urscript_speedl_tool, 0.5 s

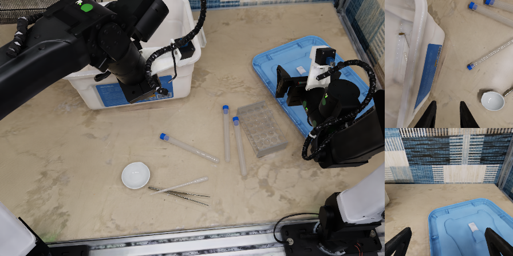R 256 588 513, -13 12 98, 99 3 13, 94. L -95 515 405, 13 93 34, 43 26 -86, 30. Camera 714, 0 86 51, 100 0 0

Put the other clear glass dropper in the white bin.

speedl(in_tool([0.000, 0.000, 0.000, 0.00, 0.00, 0.00]), a=5) # right
rq_move(0) # right
speedl(in_tool([-0.019, 0.116, 0.032, -0.19, 0.08, 0.05]), a=5) # left
rq_move(174) # left
